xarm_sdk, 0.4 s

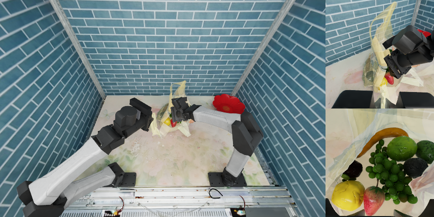R 351 -48 90, 61 13 -78, 19 -98 -2, 50. L 230 116 269, 76 -55 -36, -59 -81 -1, 6. Camera -125 66 787, 64 -1 -77, 0 -100 1
right.set_servo_cartesian([350.8, -48.3, 90.3, -178.7, -38.7, 10.3])
right.set_gripper_position(580)
left.set_servo_cartesian([230.0, 116.1, 268.5, -179.0, -69.1, -37.0])
left.set_gripper_position(74)

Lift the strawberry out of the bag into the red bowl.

right.set_servo_cartesian([352.4, -46.3, 87.5, -178.4, -38.8, 10.1])
right.set_gripper_position(589)
left.set_servo_cartesian([230.1, 116.0, 268.7, -178.9, -69.1, -37.1])
left.set_gripper_position(0)
